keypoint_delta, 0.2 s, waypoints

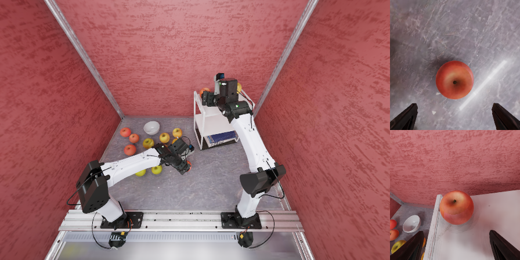R 86 388 557, -29 37 88, 96 17 24, 86. L -67 698 320, 27 93 23, 66 0 -75, 90. Camera 799, 1 77 64, 100 -1 0

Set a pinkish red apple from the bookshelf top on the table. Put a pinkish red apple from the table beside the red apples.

R503513520499495498489493502 L500530510503500497497500503
